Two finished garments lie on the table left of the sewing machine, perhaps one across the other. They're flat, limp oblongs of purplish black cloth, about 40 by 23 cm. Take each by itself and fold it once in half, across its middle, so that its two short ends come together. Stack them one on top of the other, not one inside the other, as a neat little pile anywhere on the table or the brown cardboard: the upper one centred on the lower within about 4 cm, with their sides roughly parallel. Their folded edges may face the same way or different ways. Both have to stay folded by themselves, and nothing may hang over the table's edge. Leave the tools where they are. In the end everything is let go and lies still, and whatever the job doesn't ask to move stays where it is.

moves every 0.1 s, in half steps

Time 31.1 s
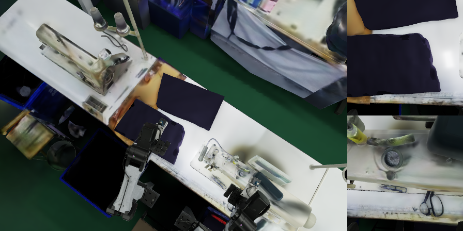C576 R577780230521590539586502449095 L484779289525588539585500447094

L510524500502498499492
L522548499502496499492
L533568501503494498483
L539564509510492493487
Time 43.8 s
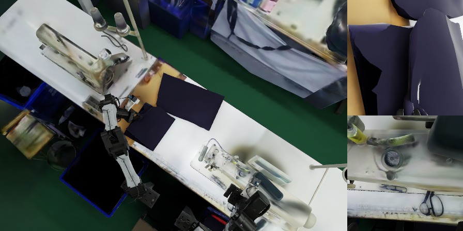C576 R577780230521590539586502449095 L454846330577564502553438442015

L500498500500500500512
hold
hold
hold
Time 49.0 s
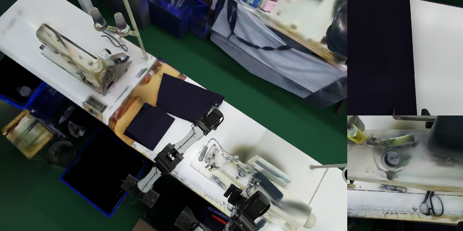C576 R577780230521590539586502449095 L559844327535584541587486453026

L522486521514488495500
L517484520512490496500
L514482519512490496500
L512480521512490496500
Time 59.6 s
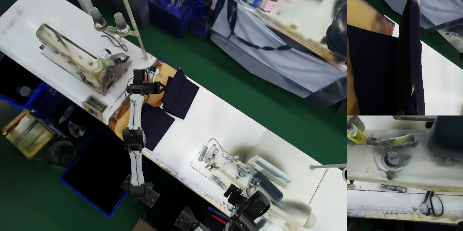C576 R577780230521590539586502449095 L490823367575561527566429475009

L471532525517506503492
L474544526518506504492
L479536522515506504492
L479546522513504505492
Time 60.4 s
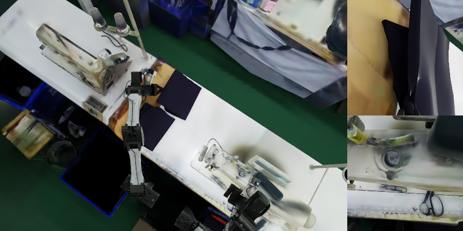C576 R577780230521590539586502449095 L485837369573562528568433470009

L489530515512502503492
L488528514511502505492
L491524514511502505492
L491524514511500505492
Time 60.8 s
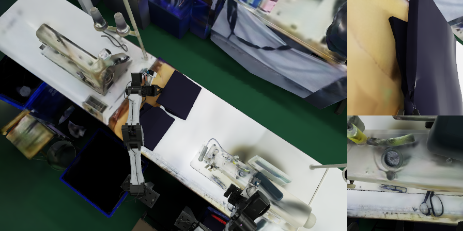C576 R577780230521590539586502449095 L485840370572563528569435469009

L489526513510500503492
L489526513510500503492
L491516514510500503492
L491512514510500503492
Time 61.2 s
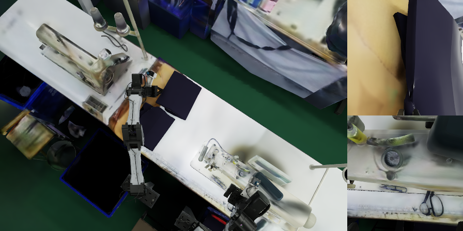C576 R577780230521590539586502449095 L484843370572563529570435469009

L491510514510500503492
L492510513508500501492
L491510511508500501492
L493510510508500501492
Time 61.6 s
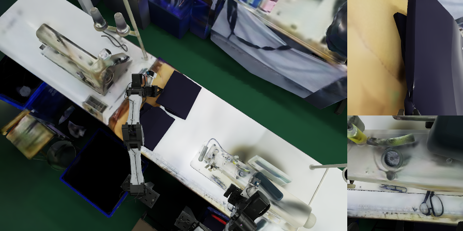C576 R577780230521590539586502449095 L484843370572563529570436468009

L491508509506500501492
L493502507
L495498506
L496494505
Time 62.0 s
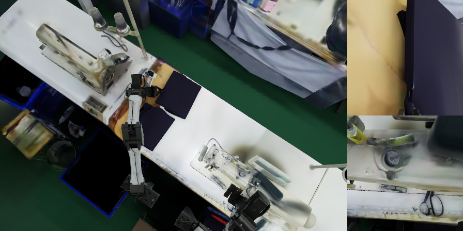C576 R577780230521590539586502449095 L484845371571563530570437467009

L498492504
L500494503
L500494503
L500494503
L500494503
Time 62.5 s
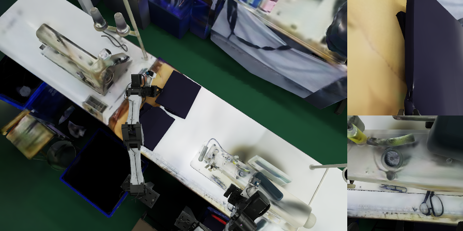C576 R577780230521590539586502449095 L483845371571563531570437466009

hold
hold
L500502497
L502504496
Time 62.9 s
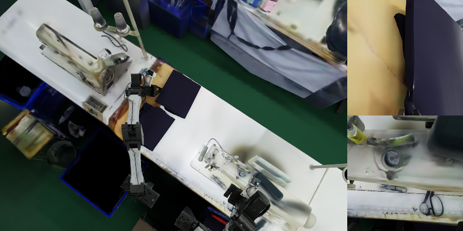C576 R577780230521590539586502449095 L483844372571563532570437466009

L502504496
L502502496
L502504496
L500504497
L500502497
L500502497
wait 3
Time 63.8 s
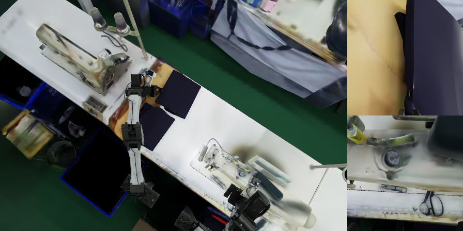C576 R577780230521590539586502449095 L483844372571563531570437466009

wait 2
L500500500500500500514
L500500500501500502514
L500500500501500502512
hold
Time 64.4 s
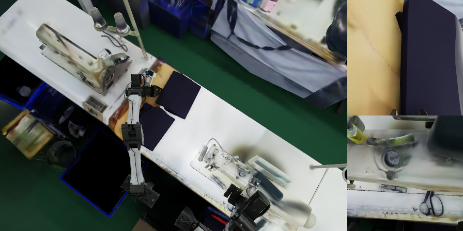C576 R577780230521590539586502449095 L483845371571563531570437467021

hold
hold
L495476496510508503500
L487454492519514506500
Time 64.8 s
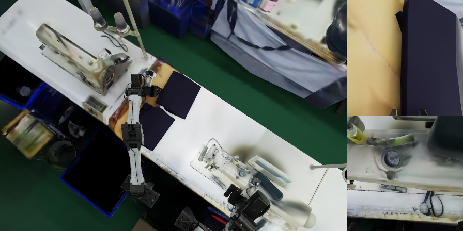C576 R577780230521590539586502449095 L483845371571563531570438466021

L487436482529522509500
L489416478537526510500
L499412474539532516506
L509410479538538522506
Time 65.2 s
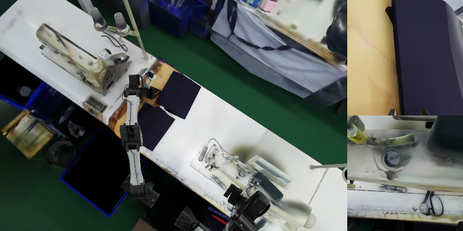C576 R577780230521590539586502449095 L481843368571564529569445453024

L516424478535542524505
L521438475531542527500
L527458469527542530500
L535474460522544531500
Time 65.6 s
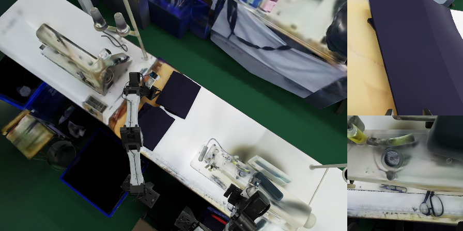C576 R577780230521590539586502449095 L482836366567569526564463432029

L538472460525544531500
L538470463527544530500
L533468464527544530505
L530462463527544530505
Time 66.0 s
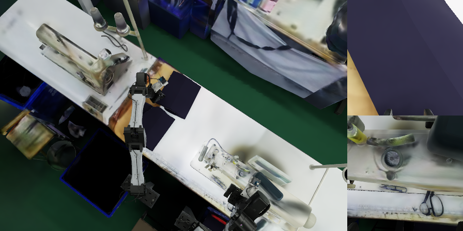C576 R577780230521590539586502449095 L487839361561577518551478417032

L530456463528542532500
L532450465529542531500
L533450464527542530500
L533454464525544531500
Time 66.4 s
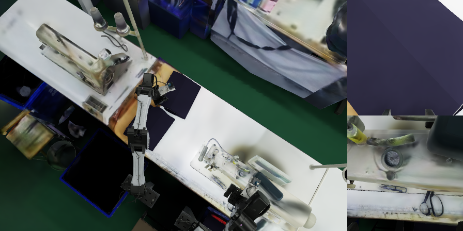C576 R577780230521590539586502449095 L492837357553584514535494406033

L531462461521544532500
L530464459519542533500
L529458462519542533500
L529452465521542532500
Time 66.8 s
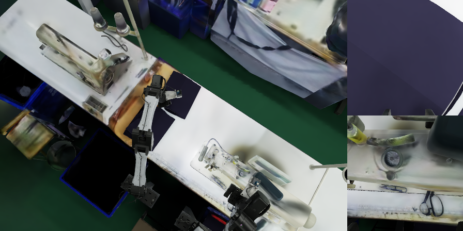C576 R577780230521590539586502449095 L497839351541591509514503401033

L529450465521542532500
L527448466521542532500
L525450467522542531500
L525452467521542532500
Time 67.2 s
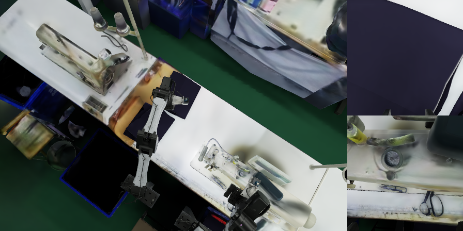C576 R577780230521590539586502449095 L502839347529596507491510401033

L523458466521540532500
L520468463518540532500
L523480456508536529500
L525484460503530525500
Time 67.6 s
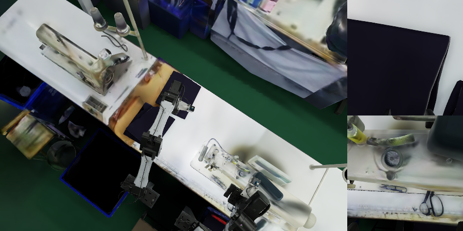C576 R577780230521590539586502449095 L506839341516598508470512405033

L525484463501522522500
L517484468499516516500
L513492473496512515500
L509498474495510513500
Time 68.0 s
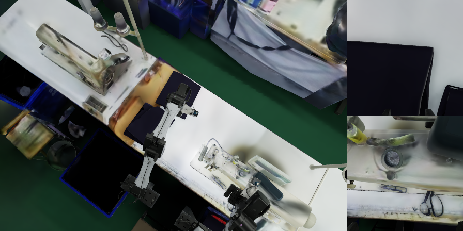C576 R577780230521590539586502449095 L509838338509599507461510408033

L508504477494510512500
L509512471493510510500
L510514473493508510500
L511512475493508510500
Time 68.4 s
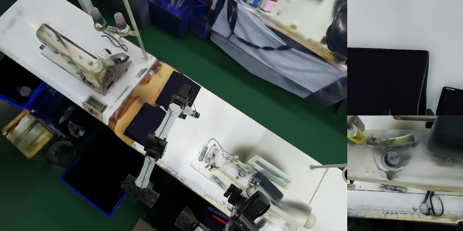C576 R577780230521590539586502449095 L511839337506600506458508410033

L510516473491508511500
L508514477493506510500
L503506480495504506500
L502498486496504505500
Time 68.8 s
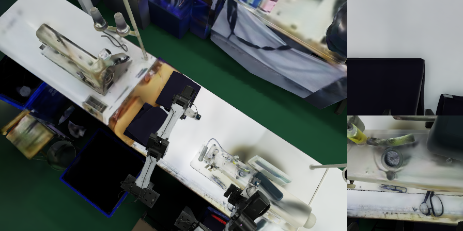C576 R577780230521590539586502449095 L512841335503600504455505411033

L501496487
L501496487
L502496489
L503496490
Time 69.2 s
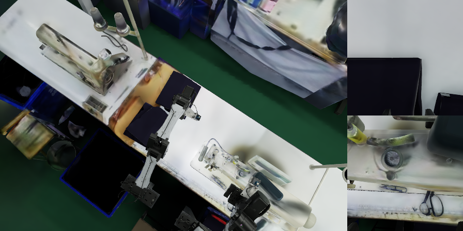C576 R577780230521590539586502449095 L512841334501600504454504411033

L503498493
L501502494
L499502498
L499502498
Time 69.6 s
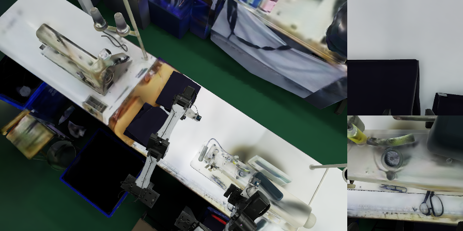C576 R577780230521590539586502449095 L512840333501600503454503411033

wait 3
L503506498
L504512495
L504514492499498498500
L506514491
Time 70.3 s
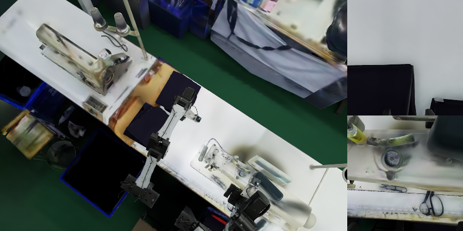C576 R577780230521590539586502449095 L512843332500600500453500412033

L510506493
L512500496504498495500
L512496496505496494500
L512492499507496493500
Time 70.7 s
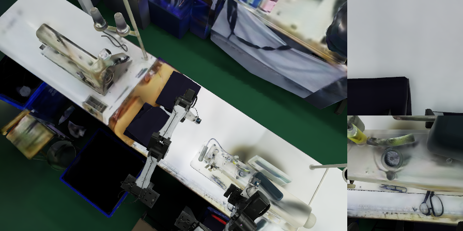C576 R577780230521590539586502449095 L512847330499600499453499412033

L510488500507496493500
L500500500500500500500
hold
hold
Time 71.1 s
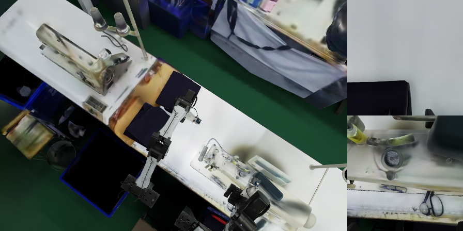C576 R577780230521590539586502449095 L512848330499600499453499412033

hold
L500500500500500500466
L500500500500500500466
L500500500500500500486
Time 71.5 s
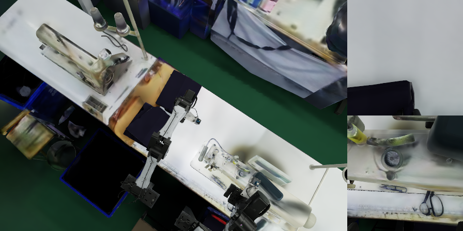C576 R577780230521590539586502449095 L512848330498600499453498412011

L502500503502500499490
L503500505503500498491
L505500506503500498492
L503500505
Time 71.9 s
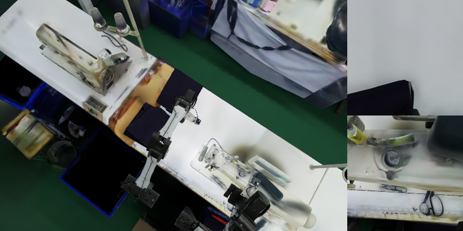C576 R577780230521590539586502449095 L512848330498600498453497412009

L503500505
L502500503
hold
hold
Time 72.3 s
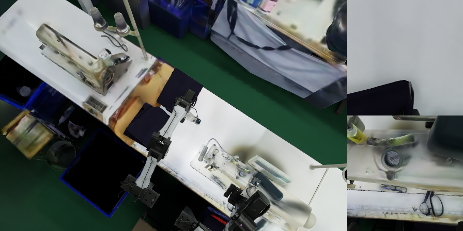C576 R577780230521590539586502449095 L512848330498600499453498412009

hold
hold
hold
hold
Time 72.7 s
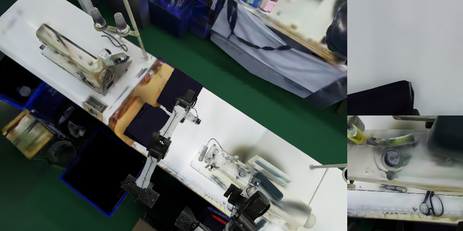C576 R577780230521590539586502449095 L512849330498600499453498412009

hold
hold
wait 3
L490472497
L479444495
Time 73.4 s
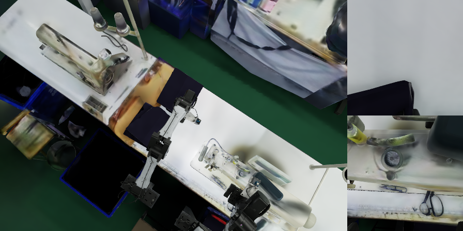C576 R577780230521590539586502449095 L512849330498600499453498412009

L466406490
L456368487
L436342479
L446368482
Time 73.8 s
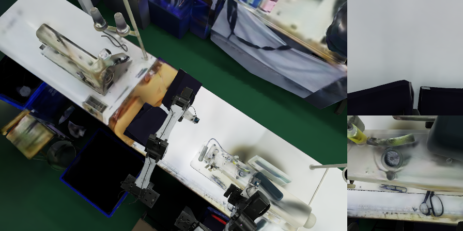C576 R577780230521590539586502449095 L509839330499600499452498412009

L435376468
L434404456497502502492
L424418446494502502492
L417424439494500502492
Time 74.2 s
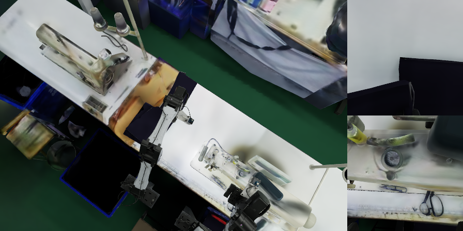C576 R577780230521590539586502449095 L500826325499600499452498412009

L435440453
L439456453495502503492
L439472446494502505492
L426478435491502504492
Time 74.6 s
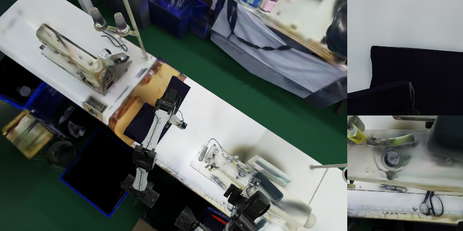C576 R577780230521590539586502449095 L489821316497600493452492413009

L440472454
L439470460500502503492
L439476456498502504492
L427484439495502506492
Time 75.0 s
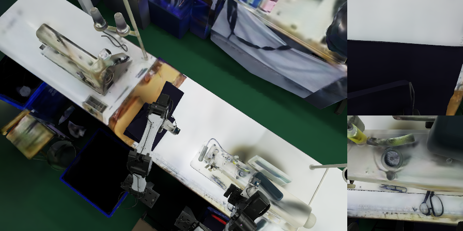C576 R577780230521590539586502449095 L481821308496599489452489413009

L437482454496502505492
L437480457499502506492
L437482454497504507492
L425486440493504507492
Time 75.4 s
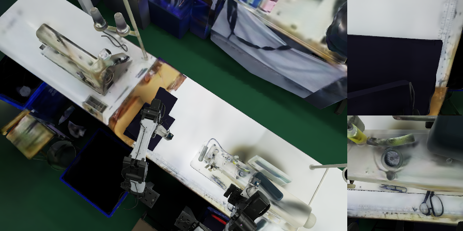C576 R577780230521590539586502449095 L472821301495599486452485413009

L437484454496502508492
L453496448496504508492
L467512437496506508492
L472516434493506507492
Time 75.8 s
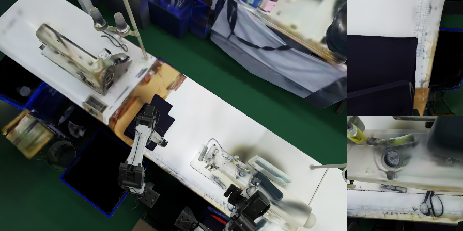C576 R577780230521590539586502449095 L465824292492598483452481415009

L488526445495506506492
L503536456497506507492
L508538460495504506492
L514540468494502505492
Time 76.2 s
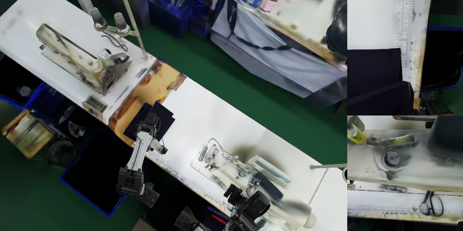C576 R577780230521590539586502449095 L465829285489598483450479416009

L513540481
L513544483
L511538487
L510530490
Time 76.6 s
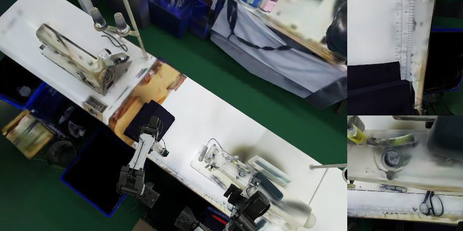C576 R577780230521590539586502449095 L467836283488598482449479417009

L508522494
L507518493
L507518493494498502492
L506518491494498502492
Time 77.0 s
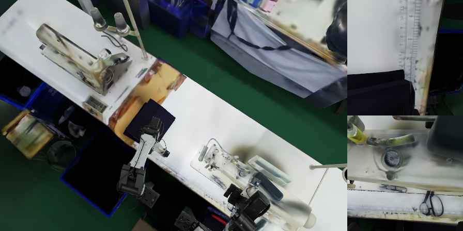C576 R577780230521590539586502449095 L468839283488598483449480417009

L505518489492498503492
L502516489492498503492
L500510490492496503492
L500504490492496503492
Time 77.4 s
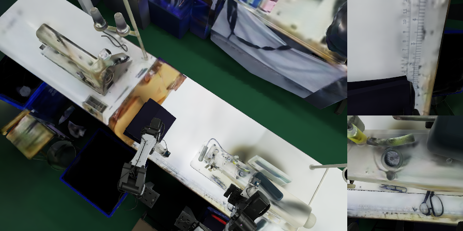C576 R577780230521590539586502449095 L469841282488598483448480417009

L500502490492496503492
L499502488492498503492
L497500490491498501492
L497500490491498501492
